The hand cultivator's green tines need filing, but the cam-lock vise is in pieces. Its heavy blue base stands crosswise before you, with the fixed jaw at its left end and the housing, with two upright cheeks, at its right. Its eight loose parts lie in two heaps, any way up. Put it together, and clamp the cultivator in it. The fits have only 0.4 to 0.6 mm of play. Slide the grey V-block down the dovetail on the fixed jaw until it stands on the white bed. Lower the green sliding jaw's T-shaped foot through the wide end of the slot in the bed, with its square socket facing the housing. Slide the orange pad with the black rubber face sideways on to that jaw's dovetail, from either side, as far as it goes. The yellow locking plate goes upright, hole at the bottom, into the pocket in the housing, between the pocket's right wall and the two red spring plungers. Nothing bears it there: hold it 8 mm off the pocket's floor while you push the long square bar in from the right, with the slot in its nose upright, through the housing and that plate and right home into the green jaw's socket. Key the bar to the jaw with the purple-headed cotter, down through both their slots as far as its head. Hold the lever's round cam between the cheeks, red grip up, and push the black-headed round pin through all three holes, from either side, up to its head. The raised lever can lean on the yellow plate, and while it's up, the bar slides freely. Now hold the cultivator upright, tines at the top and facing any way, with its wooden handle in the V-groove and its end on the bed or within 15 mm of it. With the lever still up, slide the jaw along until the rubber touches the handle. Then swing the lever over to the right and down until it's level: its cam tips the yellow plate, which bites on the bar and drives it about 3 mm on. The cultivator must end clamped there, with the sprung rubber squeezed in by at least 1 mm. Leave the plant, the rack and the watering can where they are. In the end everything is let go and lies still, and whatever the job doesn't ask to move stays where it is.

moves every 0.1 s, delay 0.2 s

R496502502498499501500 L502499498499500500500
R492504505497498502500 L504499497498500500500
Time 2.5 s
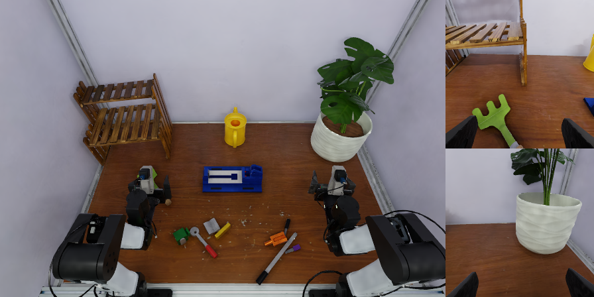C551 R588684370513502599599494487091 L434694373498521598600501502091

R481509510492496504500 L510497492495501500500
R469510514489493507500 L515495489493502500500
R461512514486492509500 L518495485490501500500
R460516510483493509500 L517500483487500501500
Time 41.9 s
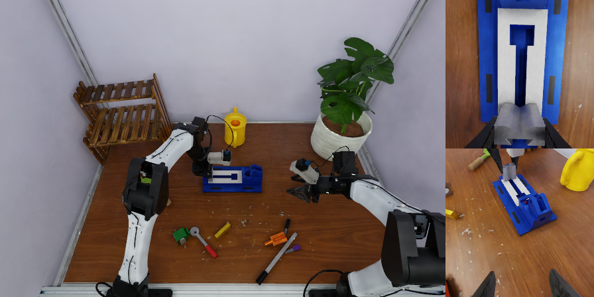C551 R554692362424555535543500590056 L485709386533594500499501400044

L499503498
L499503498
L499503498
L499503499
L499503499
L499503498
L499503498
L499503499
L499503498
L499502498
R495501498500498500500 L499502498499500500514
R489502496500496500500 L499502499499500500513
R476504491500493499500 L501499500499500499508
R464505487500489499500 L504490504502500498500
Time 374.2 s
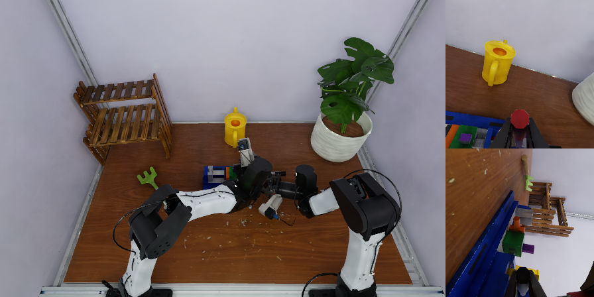C551 R524703369408523532475403499013 L522678387509528596595468500016

hold
R500499499
R501499500
R501499501
R502498502
R502498504
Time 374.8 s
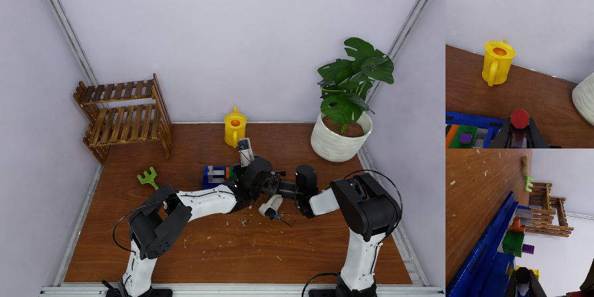C551 R524703368408524531475403500013 L522678387509528596595468500016

R502498506
R502498507
R501499508
R501499508
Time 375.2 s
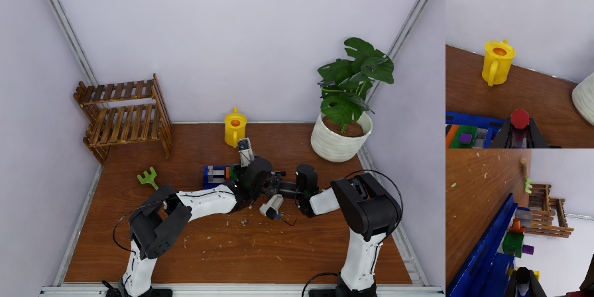C551 R524702368407523530476403501013 L522678387509528596595468500016

R501499508
R501499508
R501499508
R501499508
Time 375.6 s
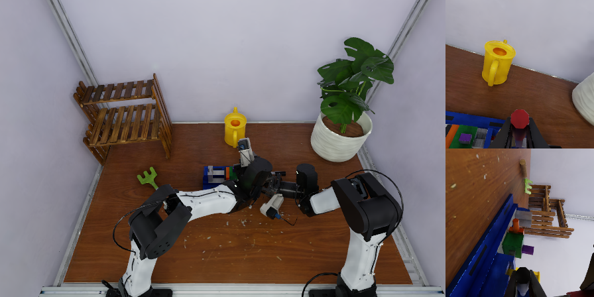C551 R524702368407523529476403501013 L522678387509528596595468500016

R501500507
R501501506
R501500505
R501500504
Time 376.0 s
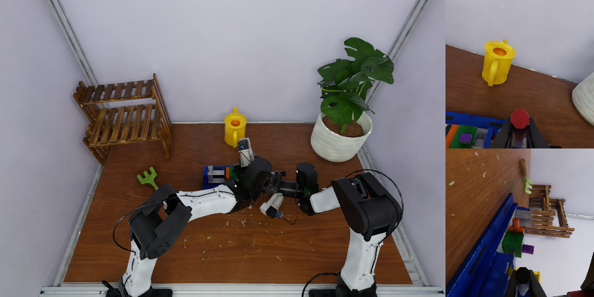C551 R524702369407524529476403501013 L522678387509528596595468500016

R500500504
R500500504
R500500504
R500500504
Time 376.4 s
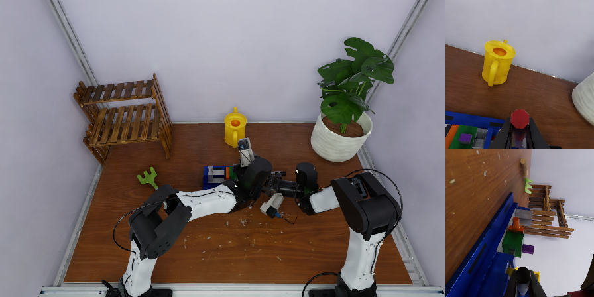C551 R524702369407523529476403500013 L522678387509528596595468500016

R501499504
R501499504
R501499504
R501499504
R501499504
R500499503
R501499502
R501499500
R501500498
R501499496
R501500494
R501500494
R501500493 L499500500
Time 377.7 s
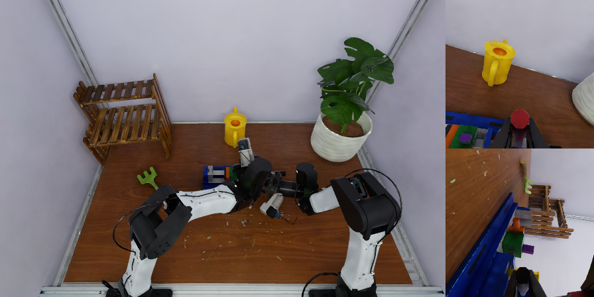C551 R524702369407523529476403500013 L522678387509528596595468500016

R500500493 L498501500
R501499493 L498502500
R500499493 L497503499
R500499493 L496504499500501500500
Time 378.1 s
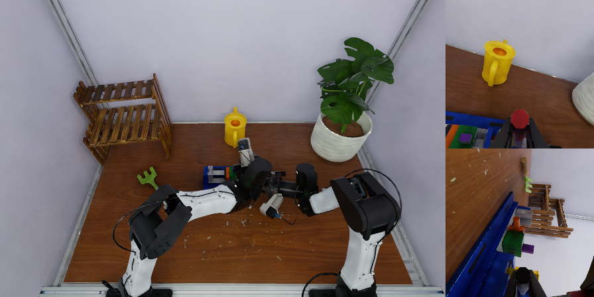C551 R524703369407523530475403499013 L522678387509528596595468500016

R500499493 L495505499
R500500493 L494505499
R499500493498498501500 L495503500500502500500
R499500494498498501500 L495502500
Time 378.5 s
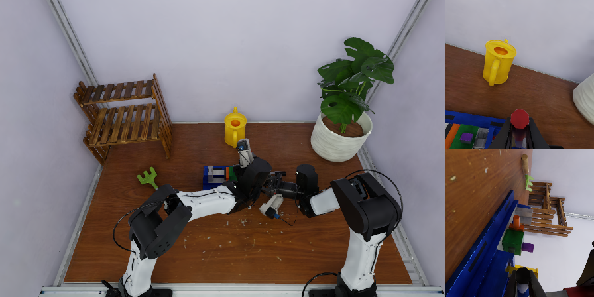C551 R525702369408524532475403499013 L521679387509528596595468500016

R499500495498498501500 L496500499501503500500
R498500496498498501500 L496499499501503500500
R498501496 L496499499
R499501497 L496499499
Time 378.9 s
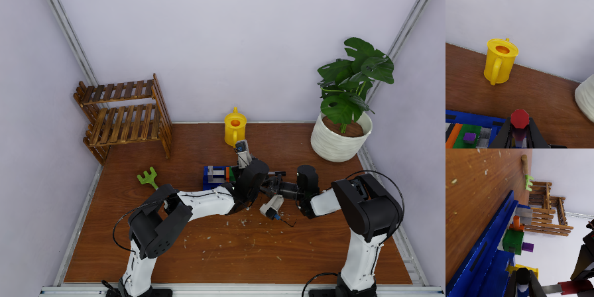C551 R525702368408524532475403500013 L520681387510527596595468500016

R499501497 L496499499
R499501497 L496499499
R499501498 L497499499
R499501498 L497499498
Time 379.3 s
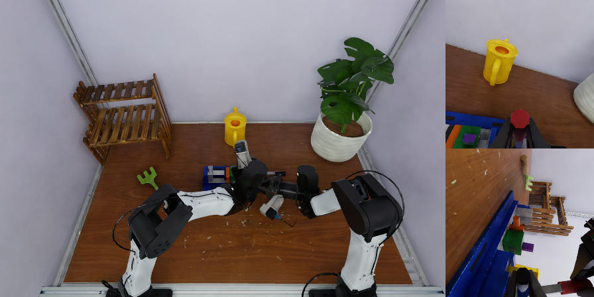C551 R525702368408524532475403500013 L520681387511527596594467499016

R499500498 L497499498
R499500498 L498499498
L498499498
L499499499
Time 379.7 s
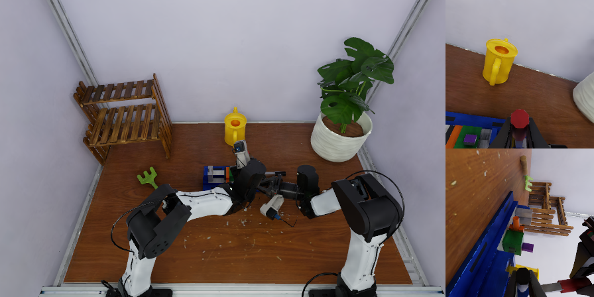C551 R525702368408523532475403500013 L519681387512527596594467498016

hold
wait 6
L498499500
L498498500
L498498500
